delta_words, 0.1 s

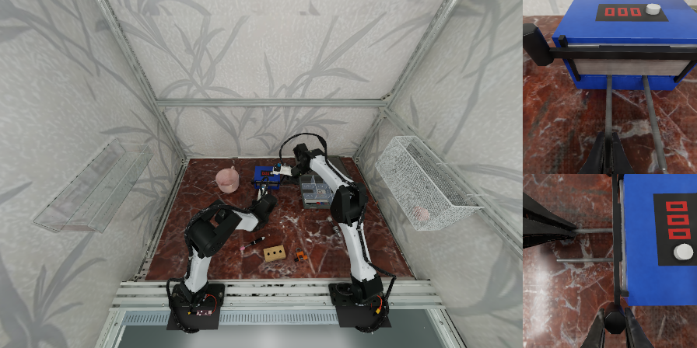R 107 709 525, -57 82 4, 5 -1 100, 16. L 1 766 464, 3 50 87, 100 0 -3, 6. Camera 798, -1 77 63, 100 1 0

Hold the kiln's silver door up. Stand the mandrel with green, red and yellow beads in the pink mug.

R up 23 near 1 tipaway 0 close 16 L right 0 tipaway 0 close 6
